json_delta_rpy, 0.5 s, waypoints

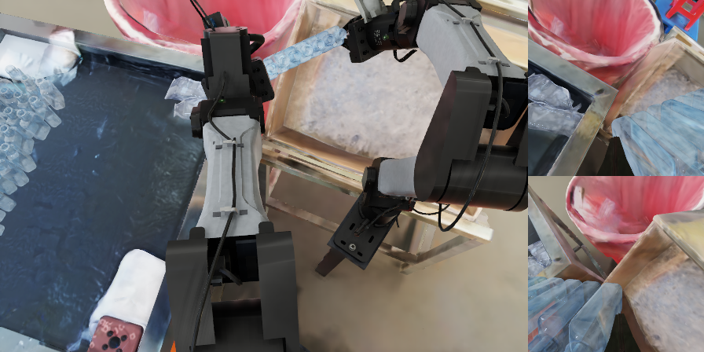R 228 -387 149, 73 -6 -68, -27 -94 -21, 0. L 320 -209 153, 41 -63 -66, -64 -71 28, 0. Camera 44 108 732, 22 -30 -93, -81 -59 0

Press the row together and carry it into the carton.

{"right": {"position": {"x": -42.0, "y": 3.3, "z": -60.2}, "rotation": {"roll": 3.4, "pitch": -0.9, "yaw": -1.7}}, "left": {"position": {"x": -29.1, "y": -28.5, "z": -65.3}, "rotation": {"roll": 1.3, "pitch": 0.1, "yaw": -5.9}}}
